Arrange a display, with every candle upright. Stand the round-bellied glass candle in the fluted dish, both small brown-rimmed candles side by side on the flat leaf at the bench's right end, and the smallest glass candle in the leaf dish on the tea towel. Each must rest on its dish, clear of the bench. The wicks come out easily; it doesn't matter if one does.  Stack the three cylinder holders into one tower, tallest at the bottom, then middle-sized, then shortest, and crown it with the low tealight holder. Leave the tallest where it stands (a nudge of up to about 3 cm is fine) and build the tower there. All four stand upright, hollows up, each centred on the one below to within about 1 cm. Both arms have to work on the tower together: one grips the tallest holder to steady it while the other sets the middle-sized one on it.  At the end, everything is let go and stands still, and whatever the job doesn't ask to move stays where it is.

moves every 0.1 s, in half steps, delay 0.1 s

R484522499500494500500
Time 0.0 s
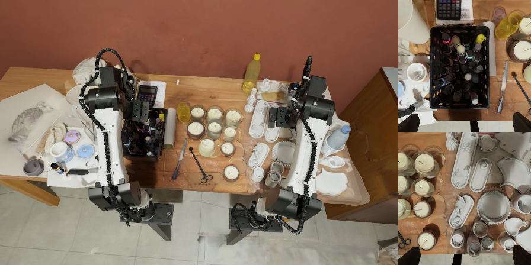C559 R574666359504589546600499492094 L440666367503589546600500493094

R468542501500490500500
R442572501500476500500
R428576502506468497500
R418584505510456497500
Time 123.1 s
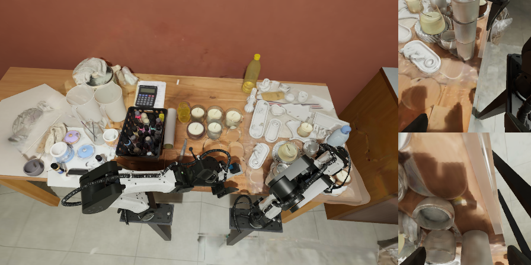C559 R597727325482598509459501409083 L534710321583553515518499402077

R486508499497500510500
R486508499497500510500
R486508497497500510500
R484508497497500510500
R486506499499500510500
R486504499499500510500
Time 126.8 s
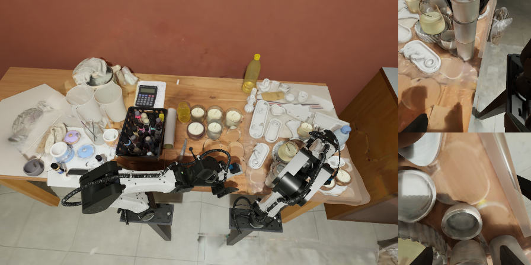C559 R601729334497600498444497418068 L534710321583553515518499402077

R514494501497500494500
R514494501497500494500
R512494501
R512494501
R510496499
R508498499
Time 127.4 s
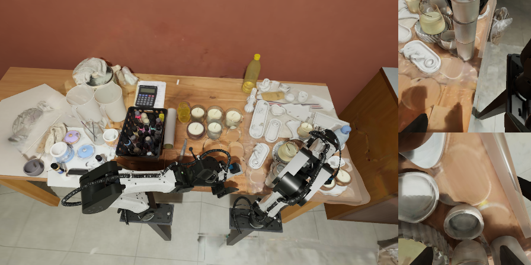C559 R602728334498600498444498418068 L534710321583553515518499402077

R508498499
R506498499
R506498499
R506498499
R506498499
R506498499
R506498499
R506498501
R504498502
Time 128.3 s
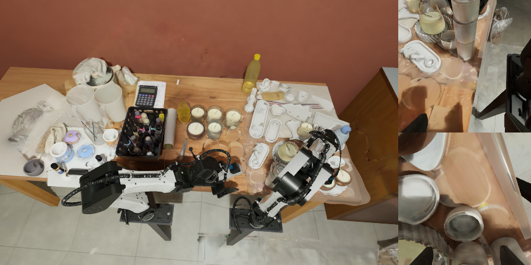C559 R602728334499600497444498418068 L534710321583553515518499402077

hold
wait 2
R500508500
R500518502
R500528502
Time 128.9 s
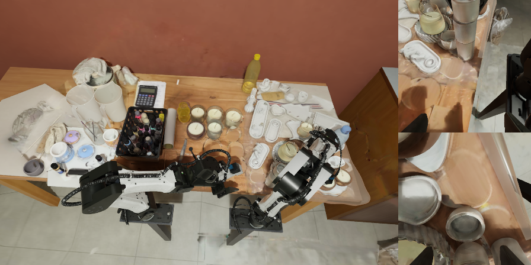C559 R603728334500600498443498418068 L534710321583553515518499402077

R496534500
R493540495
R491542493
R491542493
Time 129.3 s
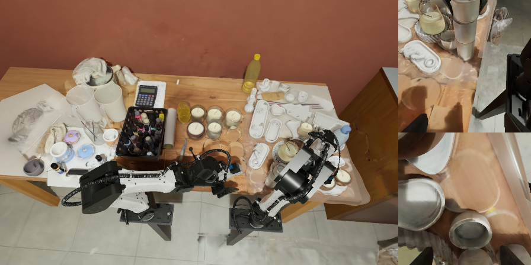C559 R603731335500600498444499417068 L534710321583553515518499402077

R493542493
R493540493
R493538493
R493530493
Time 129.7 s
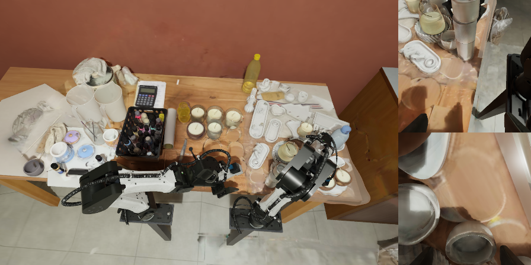C559 R603737335500600498444498417068 L534710321583553515518499402077

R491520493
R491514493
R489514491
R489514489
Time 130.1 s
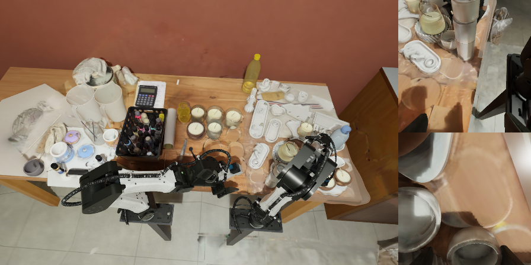C559 R604738335501600499443500417068 L534710321583553515518499402077

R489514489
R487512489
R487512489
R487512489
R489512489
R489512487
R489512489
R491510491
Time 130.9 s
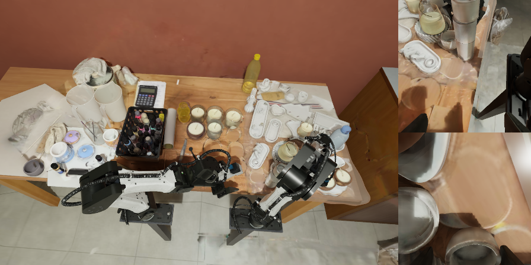C559 R603738335501600498444499417068 L534710321583553515518499402077

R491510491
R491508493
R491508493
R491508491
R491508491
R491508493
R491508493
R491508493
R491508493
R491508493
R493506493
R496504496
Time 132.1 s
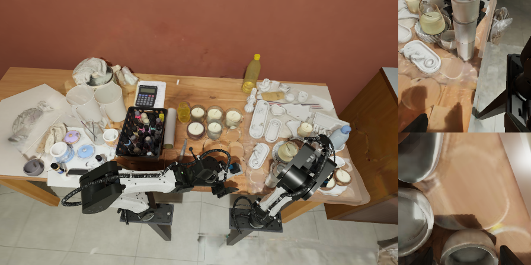C559 R603739334500600497443498418068 L534710321583553515518499402077

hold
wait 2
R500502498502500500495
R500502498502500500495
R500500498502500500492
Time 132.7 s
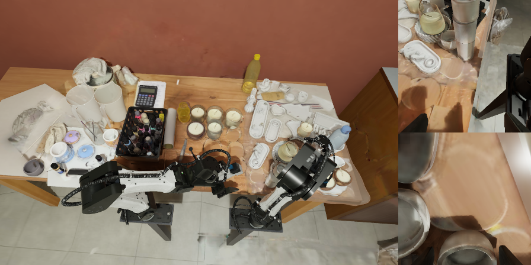C559 R602740334500600497443498418064 L534710321583553515518499402077

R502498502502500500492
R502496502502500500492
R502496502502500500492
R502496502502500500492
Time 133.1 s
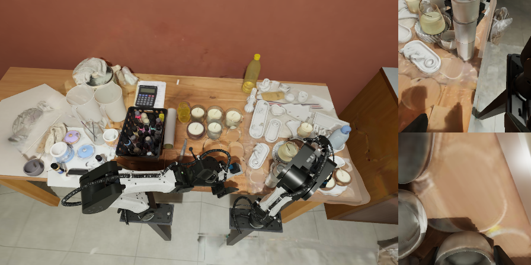C559 R602740334500600497443498418052 L534710321583553515518499402077

R502496502502500500492
R502496502502500500492
R500496502502500500495
R500496502502500500495
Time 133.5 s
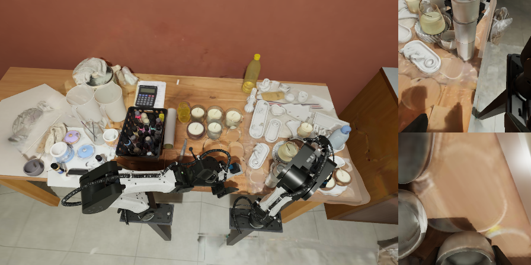C559 R602740334500600497443498418051 L534710321583553515518499402077

R502480500502500500506
R504464498
R506444495
R510426495
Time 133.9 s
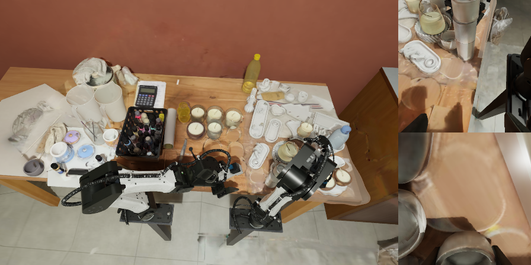C559 R602739333499600496443497418051 L534710321583553515518499402077

R514410497
R512404495
R509394493
R509384491
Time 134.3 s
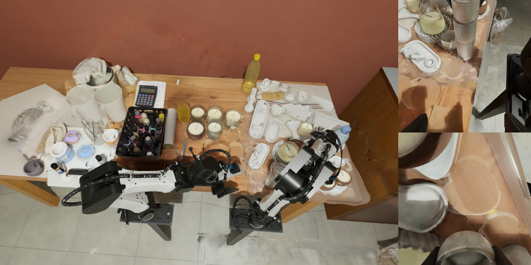C559 R606727335501600499443500418051 L534710321583553515518499402077

R503366490
R495354486498496504500
R458354478496496504500
R423358467495496507500
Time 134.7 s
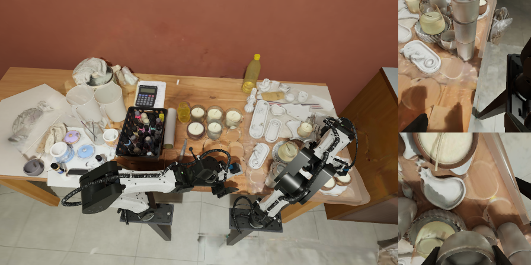C559 R610707337504600501443503418051 L534710321583553515518499402077

R396378459500498502500
R386392460508500495500
R380412458517502490500
R380426460525504488500
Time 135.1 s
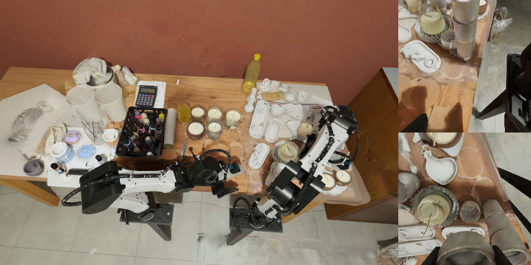C559 R595690334507600506446509416051 L534710321583553515518499402077

R394470463512506497500
R413508466497508508500
R450542476481510516500
R474556482475510516500
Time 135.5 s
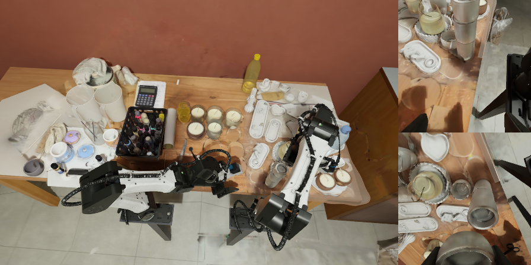C559 R581687331509599512448515416051 L534710321583553515518499402077

R489538487483508512500
R495518490491506507500
R495502494
R498498496
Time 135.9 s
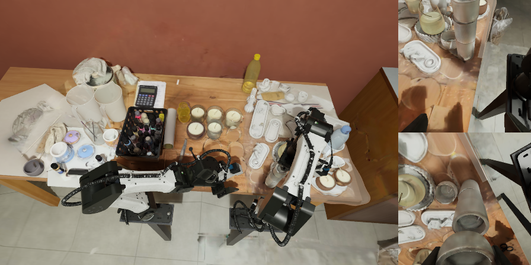C559 R580693329504600502444504417051 L534710321583553515518499402077

R496498496
R496498496
R496498496
R498498496
R498498496
R498498496
R496498496
R496498496
R496498496
R497510492494500505500
R499520490489498507500
R497530490489498507500
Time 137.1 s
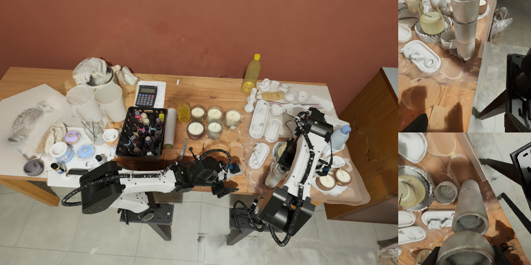C559 R579693329503600502444503418051 L534710321583553515518499402077

R497536492491498507500
R498524496
R502512502
R505504506
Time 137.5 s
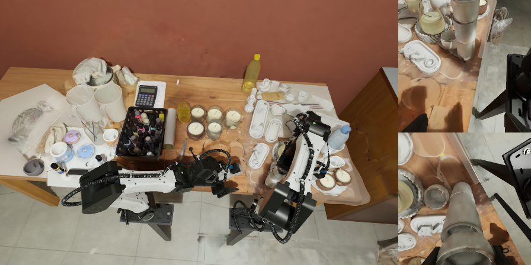C559 R579697328500600496444497418051 L534710321583553515518499402077

R504504504
R502504504
R502504504
R502504504
R502504502
R502504502
R502504502
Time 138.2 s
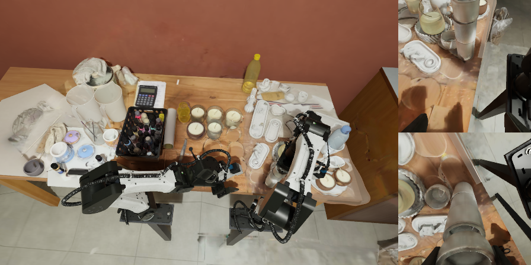C559 R579698328500600497443498418051 L534710321583553515518499402077

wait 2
R502508502
R500514502
R500516502
R500514502
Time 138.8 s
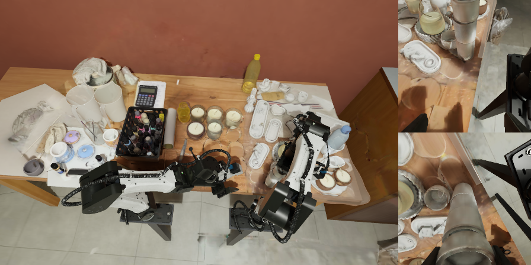C559 R579699328500600496443497418051 L534710321583553515518499402077

R500508504
R500502504
R500502504504498500529
R500502504504498500529
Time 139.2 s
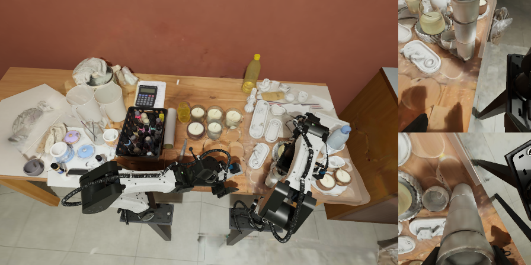C559 R579700328500600496443497418062 L534710321583553515518499402077

R500500502504498500518
hold
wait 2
R500480500
R500462500
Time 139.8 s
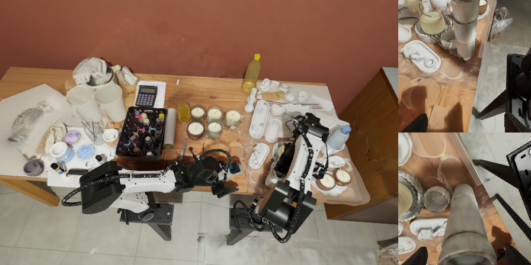C559 R579700328500600496444497417079 L534710321583553515518499402077

R498446502510498495500
R498434500517498490500
R501434510517498490500
R508432519517498490500
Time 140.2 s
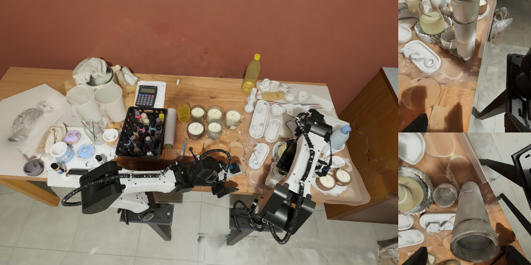C559 R580693330504600504444506417079 L534710321583553515518499402077

R524446548510498495500
R536466569498498502500
R538486571492498505500
R531496561494498505500
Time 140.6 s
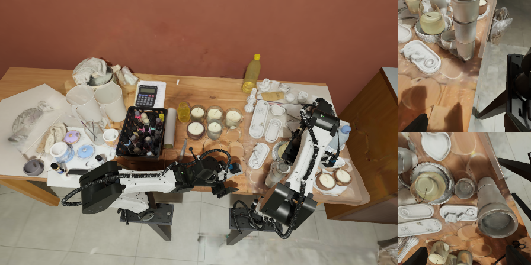C559 R586687340506600507444509418079 L534710321583553515518499402077

R515494533
R506484518
R503486510
R501490508
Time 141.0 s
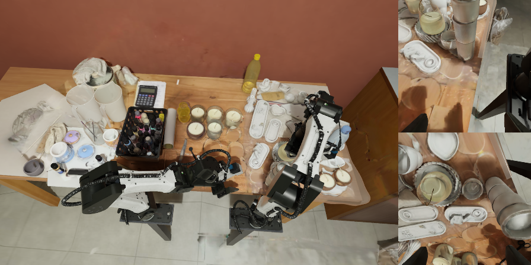C559 R588688343505600505444507417079 L534710321583553515518499402077

R501490508
R501490508
R501490508
R501492508
R499494506
hold
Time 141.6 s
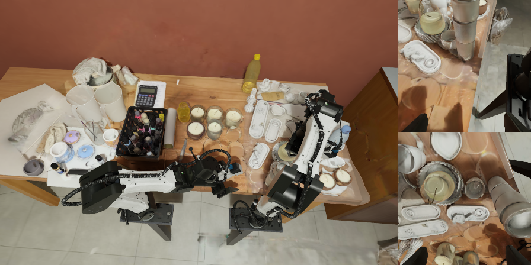C559 R588686344506600507444509417079 L534710321583553515518499402077

hold
hold
hold
hold
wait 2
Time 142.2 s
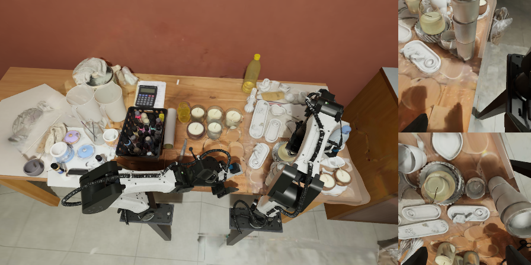C559 R589686344506600507444509417079 L534710321583553515518499402077

hold
hold
hold
hold
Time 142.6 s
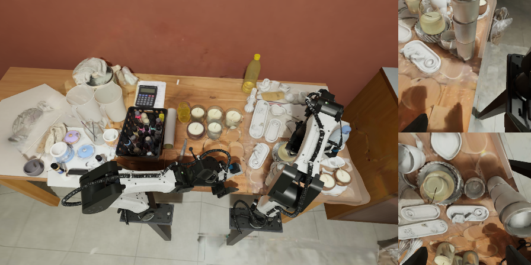C559 R588686344506600506444508417079 L534710321583553515518499402077

hold
hold
hold
hold
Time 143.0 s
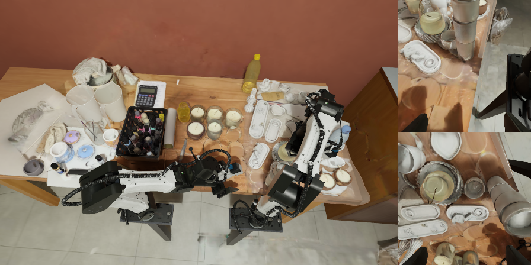C559 R588686344506600506444508417079 L534710321583553515518499402077

hold
hold
hold
hold
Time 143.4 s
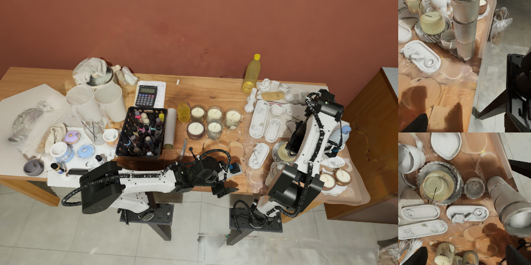C559 R588686344506600506444508417079 L534710321583553515518499402077

hold
hold
hold
hold
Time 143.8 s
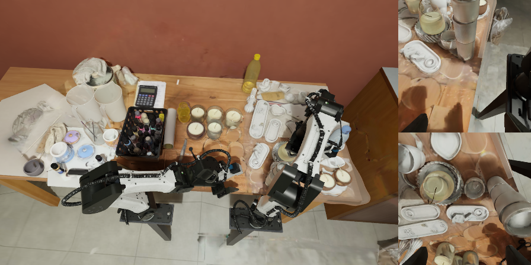C559 R588686344506600506444508417079 L534710321583553515518499402077

done
